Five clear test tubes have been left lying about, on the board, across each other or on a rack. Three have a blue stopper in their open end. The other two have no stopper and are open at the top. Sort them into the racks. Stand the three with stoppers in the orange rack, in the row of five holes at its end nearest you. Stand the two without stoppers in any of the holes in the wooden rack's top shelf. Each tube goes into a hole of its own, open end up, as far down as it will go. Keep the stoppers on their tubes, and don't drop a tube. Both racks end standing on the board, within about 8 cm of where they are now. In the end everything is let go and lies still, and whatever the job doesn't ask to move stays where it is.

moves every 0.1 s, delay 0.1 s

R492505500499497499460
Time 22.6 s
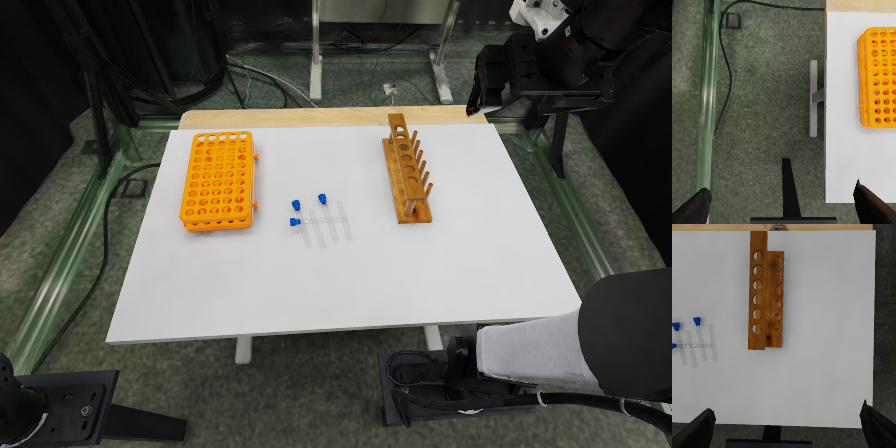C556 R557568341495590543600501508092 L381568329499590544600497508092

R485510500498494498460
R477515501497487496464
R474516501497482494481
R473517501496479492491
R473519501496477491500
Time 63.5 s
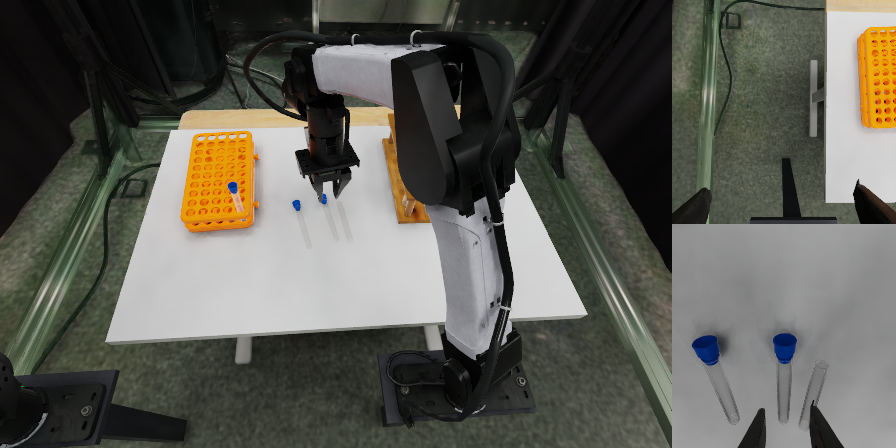C556 R501628352504599487596500529026 L381568329499590543600497508092

R499506498
R498512496
R499511494
R499511494
R498511497
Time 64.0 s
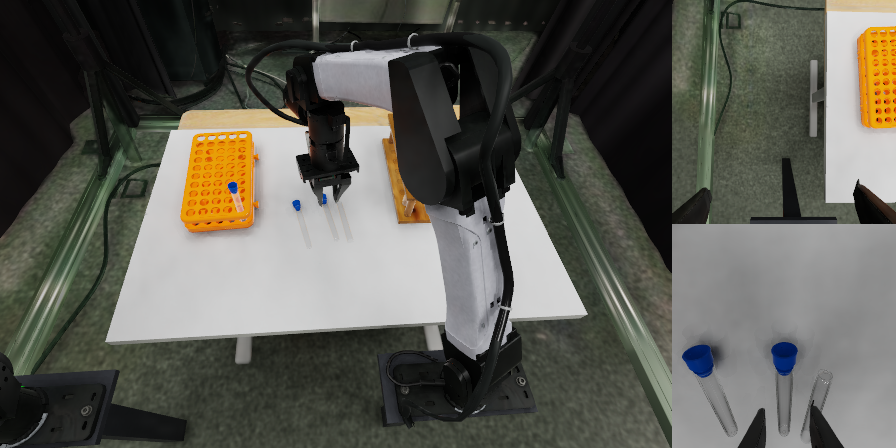C556 R501632352503599488596500528026 L381568329499590543600497508092

R499511496
R499509496
R499508496
R499508497
R499509497
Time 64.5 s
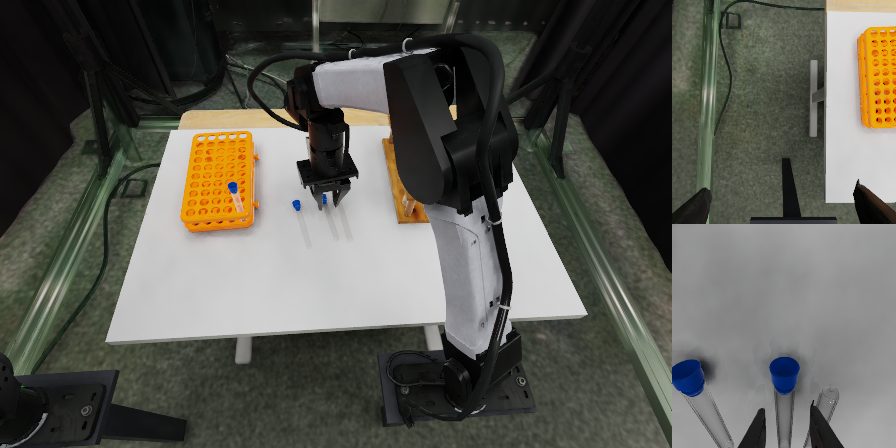C556 R501636352503599488596500528026 L381568329499590543600497508092

R499508496
R499507496
R499504496
R498503497
R498502497499500499494
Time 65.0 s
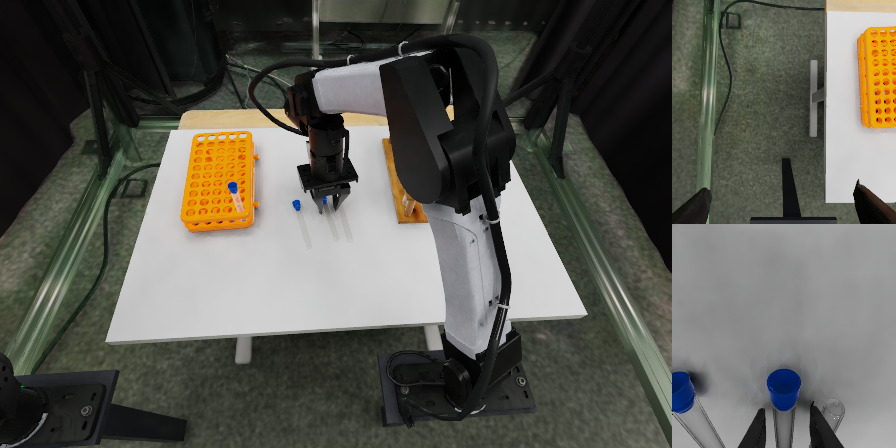C556 R501638352503599488596500528026 L381568329499590543600497508092

R498502497499500499494
R498500498
R498500498
hold
hold
R499500500500499500480
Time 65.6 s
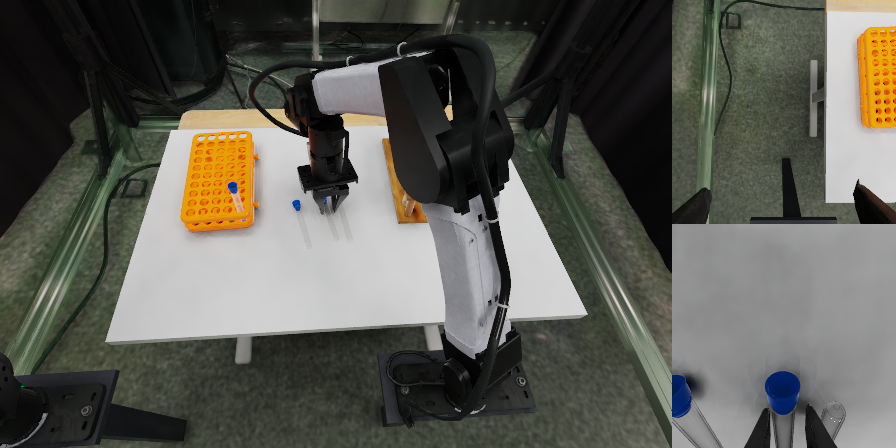C556 R501638352504599487596500527021 L381568329499590543600497508092

R499500500500499500480
R498500500500499501489
R499500500500500501489
R499500500500500500489
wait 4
R499490500
R499480500
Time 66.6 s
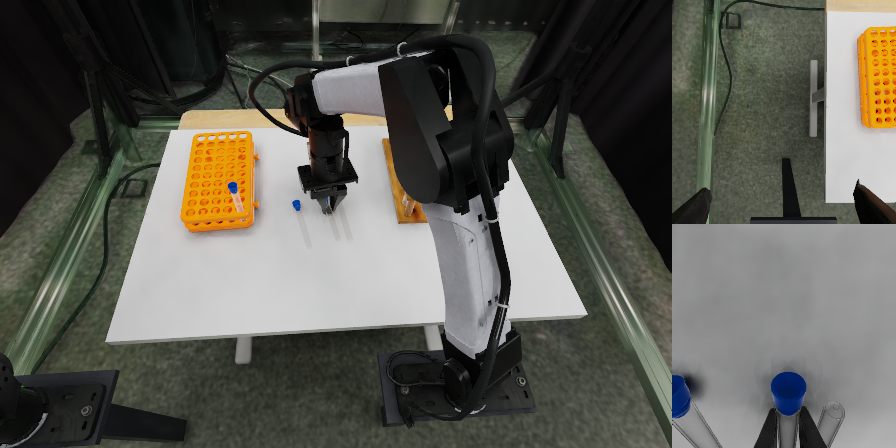C556 R501638352504599487596500527013 L381568329499590543600497508092

R495474501504498501490
R491471503508497501490
R483465501515494501490
R477456503522492501490
R475452503527492502490
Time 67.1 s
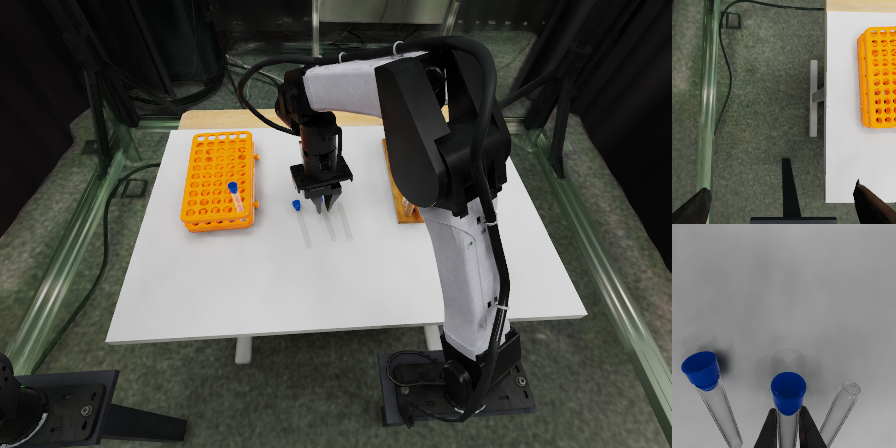C556 R495632350504600493594499534013 L381568329499590543600497508092

R479457500528493501490
R483464496527495499490
R485467495526496499490
R485466494527496500490
R486465494527497501490
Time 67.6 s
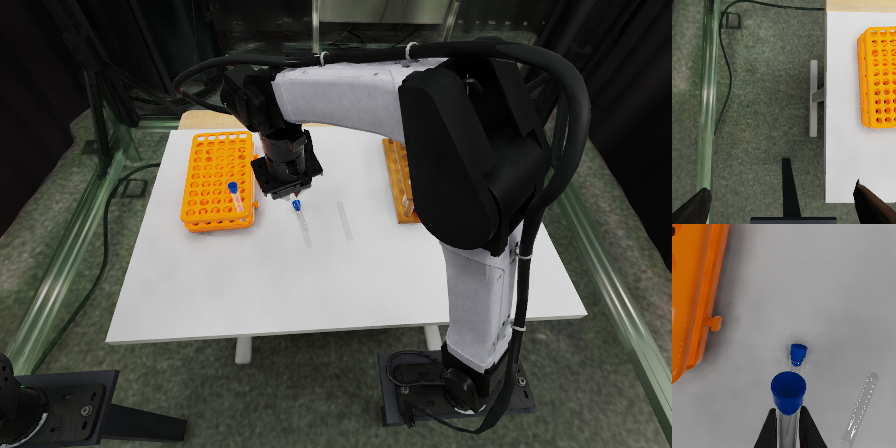C556 R481621348497597526589491544012 L381568329499590543600497508092

R486464492528498502490
R485465491528499503490
R486466489528501504490
R487466489528502505490
R487467490527503507490
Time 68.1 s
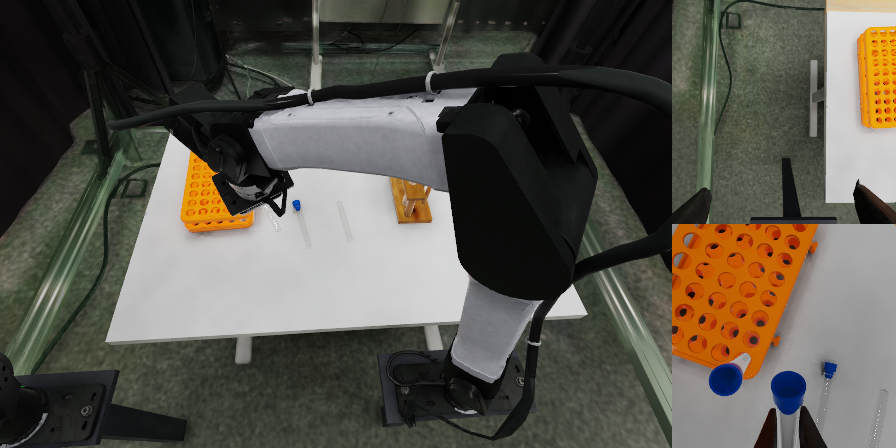C556 R468613341486583554586483548012 L381568329499590543600497508092

R487467492527504508490
R487468494527505510490
R487469495526505510490
R487471498525506511490
R486472501525507512490
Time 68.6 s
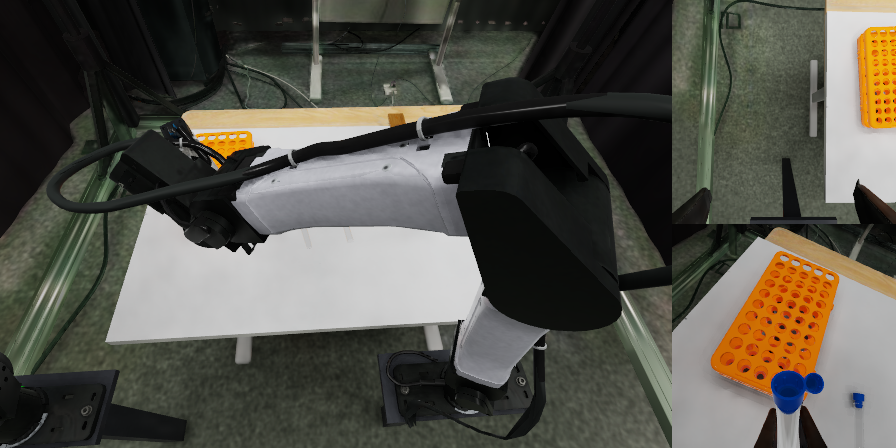C556 R454605337472559576588485545012 L381568329499590543600497508092

R485478506523507512490
R485487509521508509490
R485497512519508507490
R485499513517508506490
R495501510511507501490
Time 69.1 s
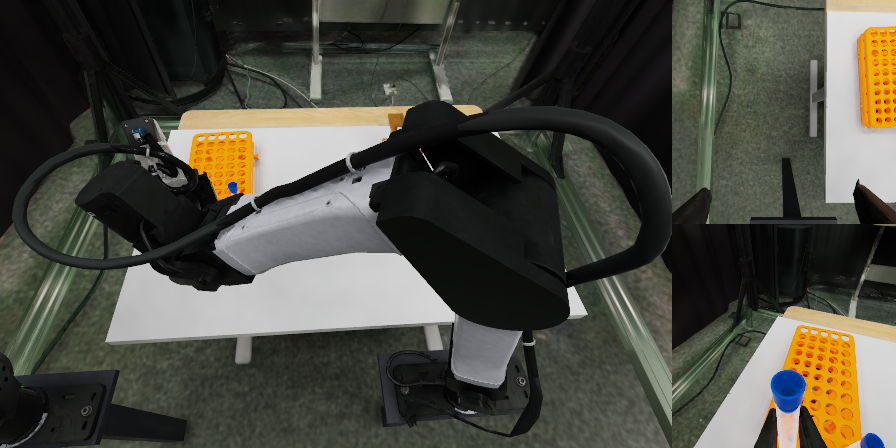C556 R439598340463527589593500538012 L381568329499590543600497508092

R498503511509507500490
R495496513509506505490
R495495512507506505490
R500500509505505501490
R503497508504505502490
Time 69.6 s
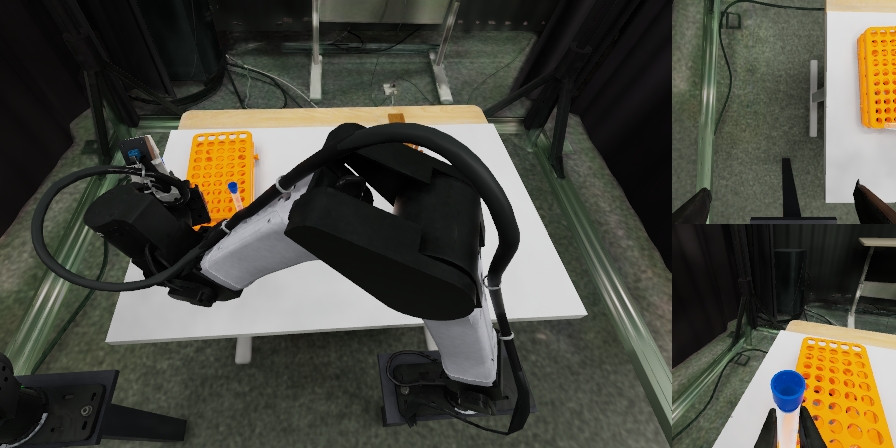C556 R435604342465519592593500536012 L381568329499590543600497508092

R505496507503504501490
R506498506502504500490
R507499506502504501490
R507500506502504501490
R508503505502504500490
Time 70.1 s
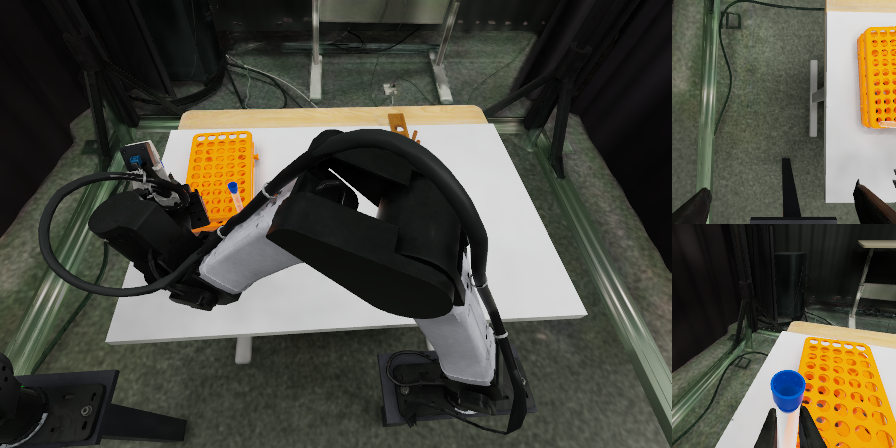C556 R435605343465517592594501535012 L381568329499590543600497508092

R508503505502504499490
R509501505501504499490
R510500505501504498490
R510498505501504499490
R510498505501504499490
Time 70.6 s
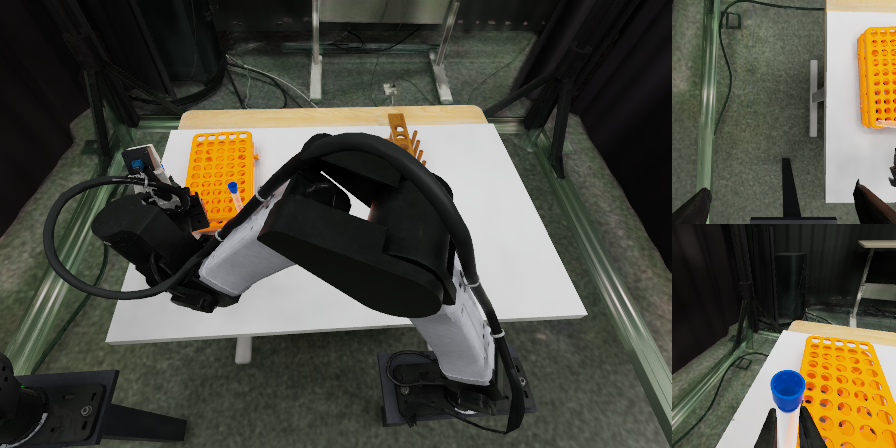C556 R434607343465517592594501535012 L381568329499590543600497508092

R510498504501504499490
R509498503501504499490
R507497502501503499490
R504496502
R503496501
R501496500
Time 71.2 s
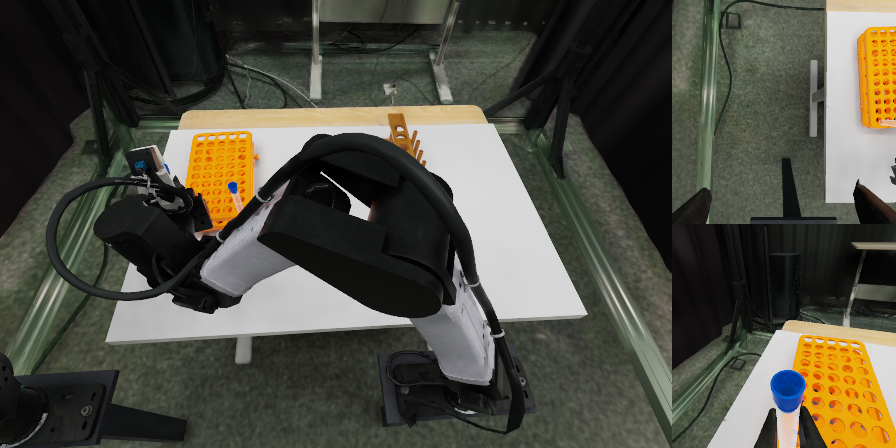C556 R436607343468516593595500532012 L381568329499590543600497508092

R501496500
R500495500
R500496500
R500495500
R500496500
R500496500
R500497500
hold
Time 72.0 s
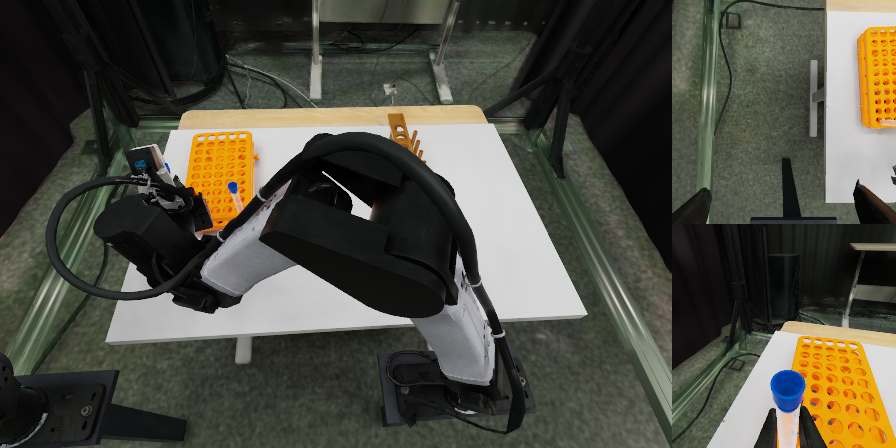C556 R436606343468516593595500532012 L381568329499590543600497508092

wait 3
R501501501
R502502502
R502505502
R501507502
R500508502
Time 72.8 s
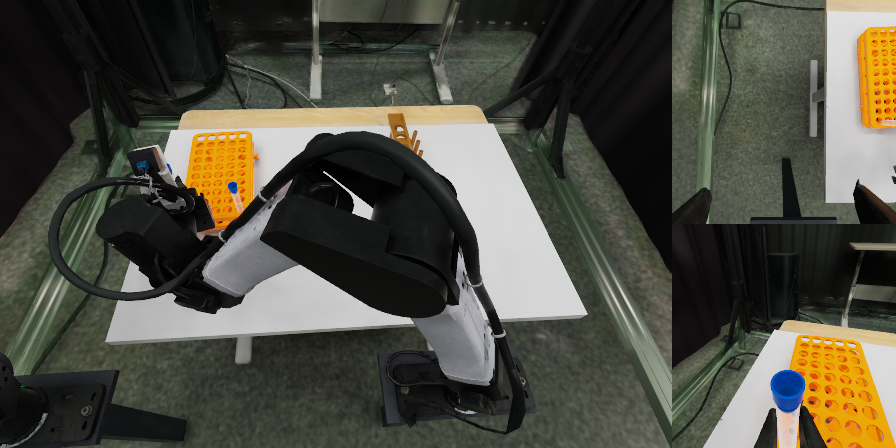C556 R437607343469516594595500532012 L381568329499590543600497508092

R500509502
R499512502
R499514502
R498517502
R499521502
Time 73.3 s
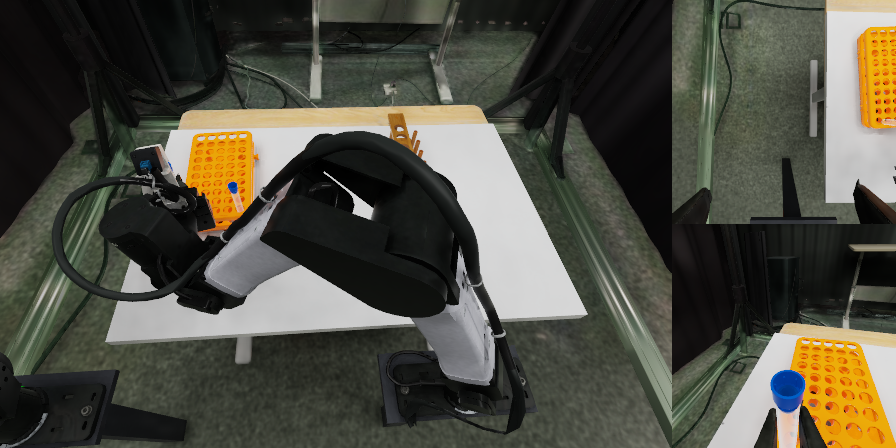C556 R437606343468514594595502532012 L381568329499590543600497508092

R499524502
R499528501499499496490
R499529501499499496490
R498528501499499496490
R498528501499499496490
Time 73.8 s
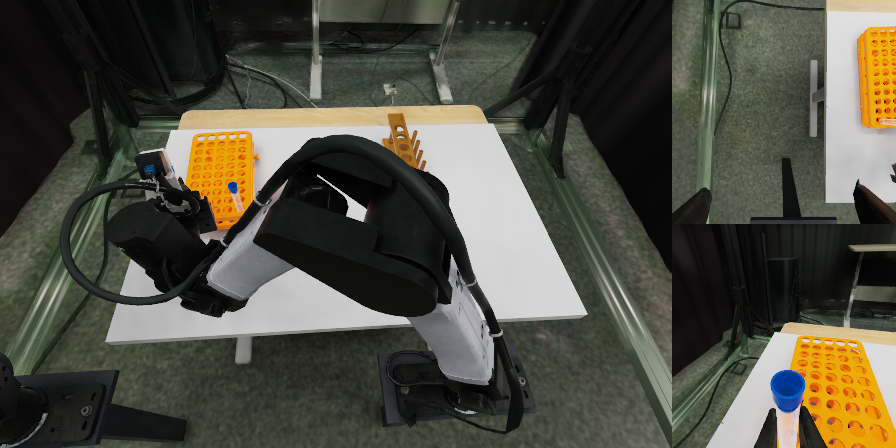C556 R437609344468514594595502532012 L381568329499590543600497508092

R498527501499499497490
R499527501498499497490
R499528501498499496490
R499527501498499497490
R498528501499499497490
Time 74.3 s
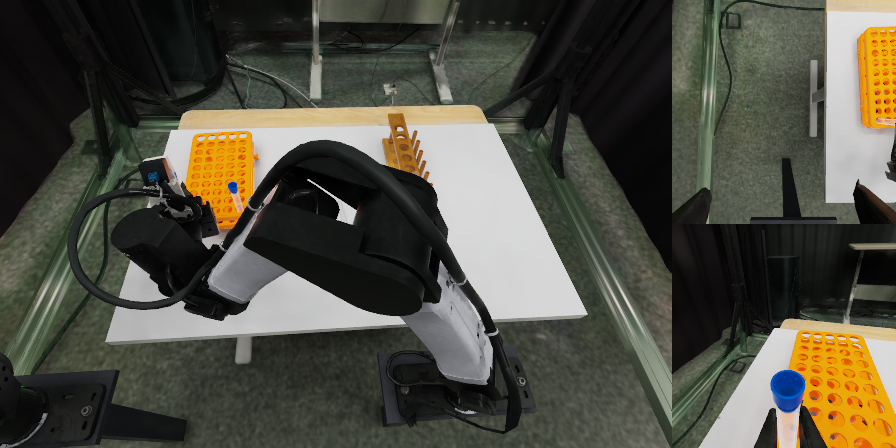C556 R437612344468514594595502532013 L381568329499590543600497508092

R498528501499499497490
R499529501498499497490
R499527501498499497490
R499523501499499497490
R499521501
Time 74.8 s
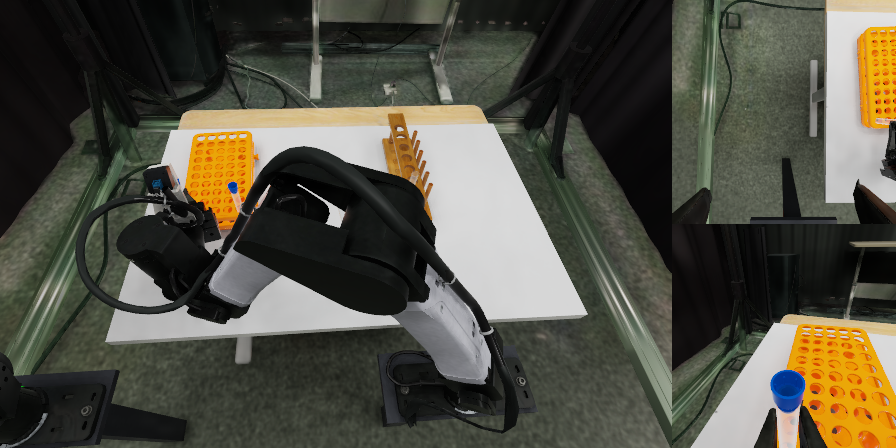C556 R437615344468514594595502532013 L381568329499590543600497508092

R499520501499499497490
R499520501498499497490
R500520501498499497490
R499520501498499497490
R499516501
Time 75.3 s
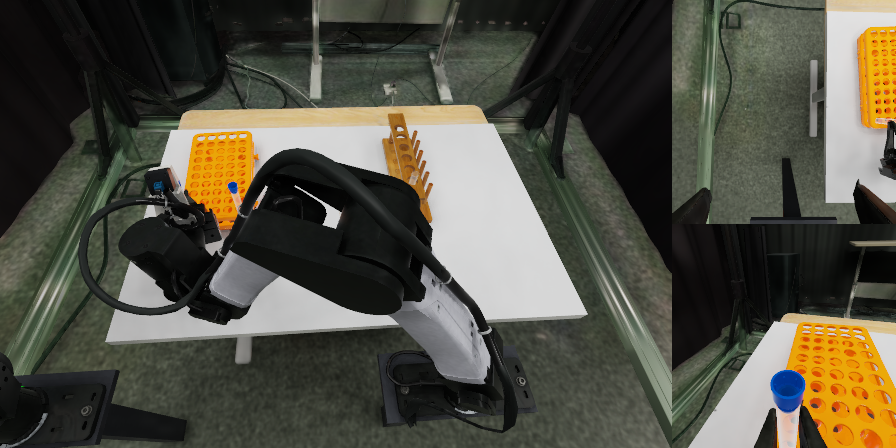C556 R437618344468515594595500532012 L381568329499590543600497508092

R499509500
R499502500
hold
hold
R500501500500501501518
R500500500500501501518
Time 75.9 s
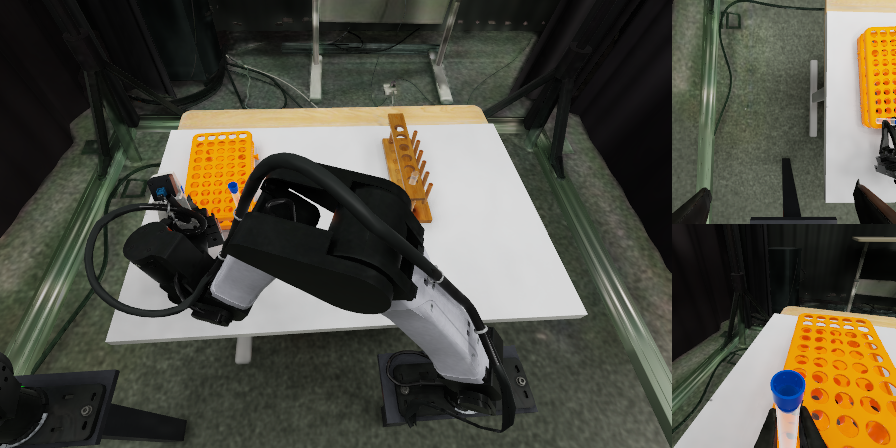C556 R437620344468516593594499533015 L381568329499590543600497508092

R500500500500501500514
R500498500
R500497500
R500497500
R502487488501500501500
R505477475
R512471474498499499500
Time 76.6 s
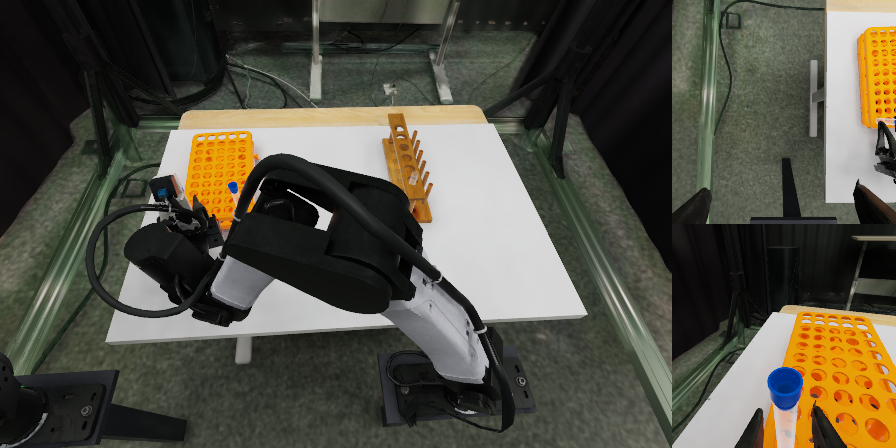C556 R438621343469518593595498532029 L381568329499590543600497508092

R514463474497498499500
R522460487492498497500
R530466494488498493500
R531471497484497493505
R528474501482497496505
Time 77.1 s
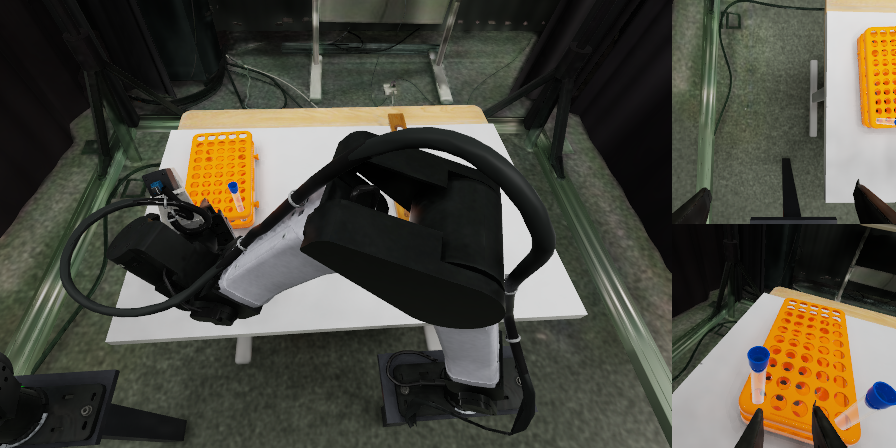C556 R449613336473536589592483535031 L381568329499590543600497508092

R525478502480497497500
R518476502479497500500
R514474501479498502500
R514475501479499503500
R514480501478500503500
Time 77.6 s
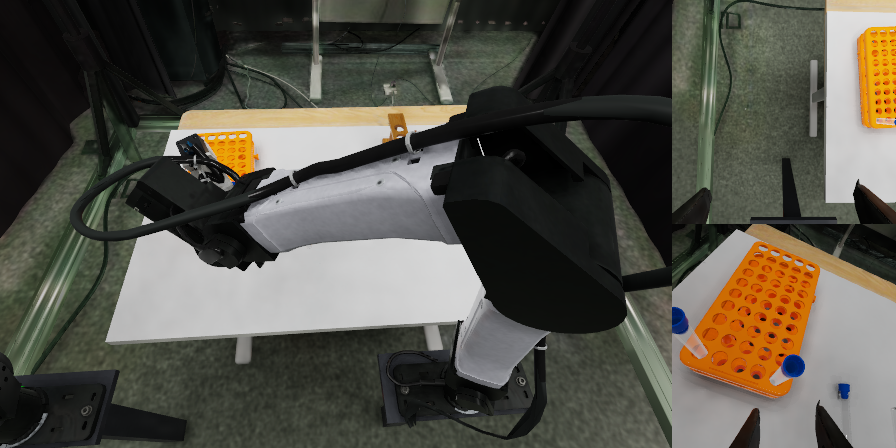C556 R464611337484566574589477540033 L381568329499590543600497508092

R514484502477501502500
R513488503477502503500
R512492503477502504500
R512501504476503503500
R512508504475503501500
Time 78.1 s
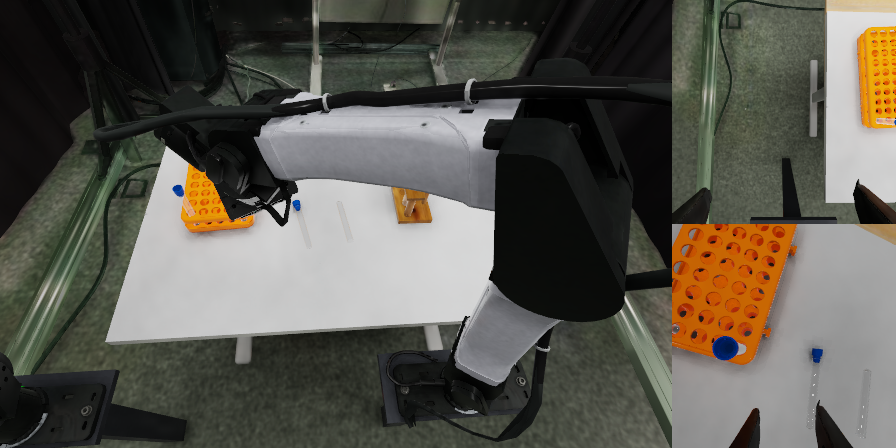C556 R476609340493586550591484539033 L381568329499590543600497508092

R511514505475504501500
R511516506475504502500
R510518508476505503500
R510518508477504503500
R503512504484501504500
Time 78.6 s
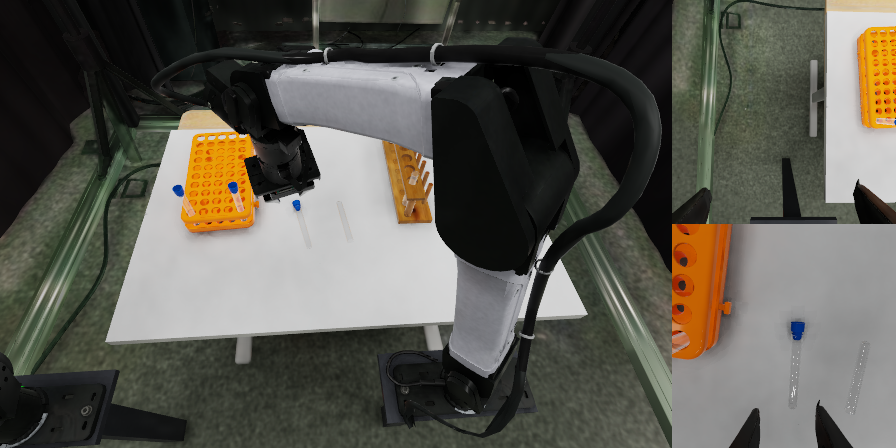C556 R485618344502598519595492531033 L381568329499590543600497508092

R499510503487500505500
R498508502489500504500
R500510504489501503500
R500508503491500503500
R497507502495499504500
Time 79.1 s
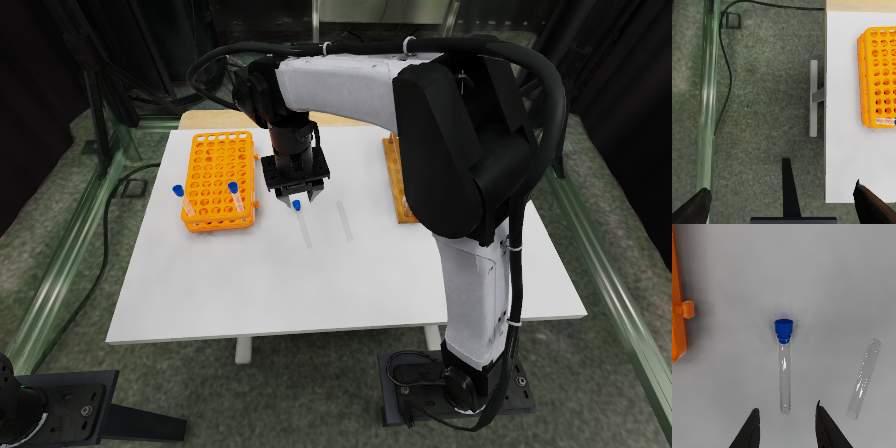C556 R488625346503600503596497527033 L381568329499590543600497508092

R495504500498497504500
R495505499499497503500
R496507499499497502500
R498510497498497501500
R499513496497497501500
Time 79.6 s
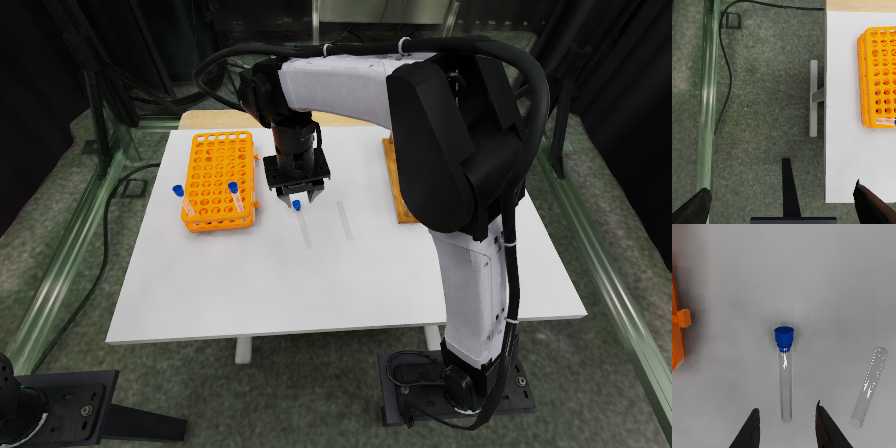C556 R487626347500600503596499527033 L381568329499590543600497508092

R500512495497498501500
R500509495497498501500
R500506496498498501500
R499505497498498501500
R500505496498498501500
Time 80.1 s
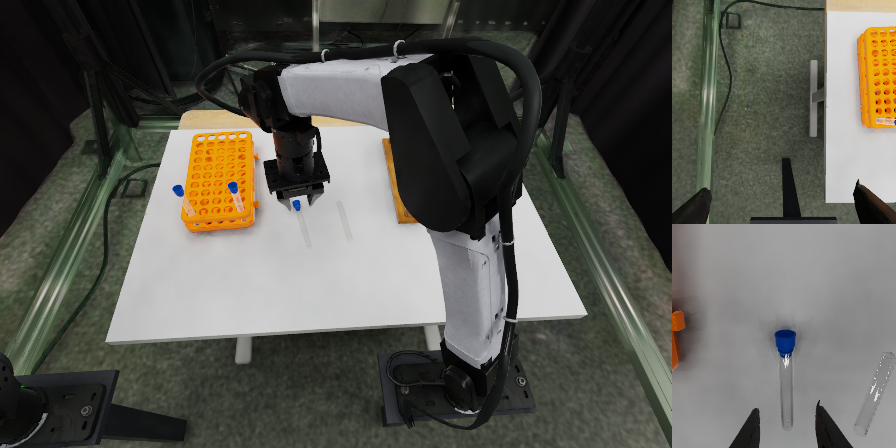C556 R487627346500600503596499527033 L381568329499590543600497508092

R500504496498498501500
R500504497
R499502498
R500501499
hold
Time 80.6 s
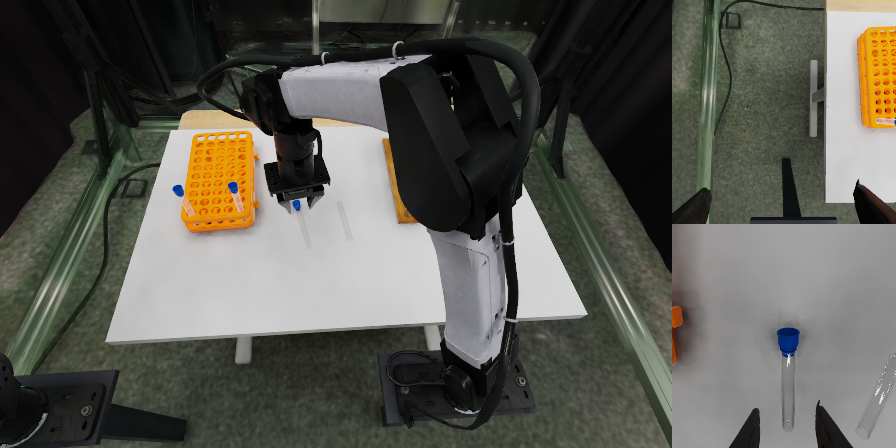C556 R487629345500600501596500529033 L381568329499590543600497508092

hold
hold
hold
R501506501
R501512501500499500500
R502511499
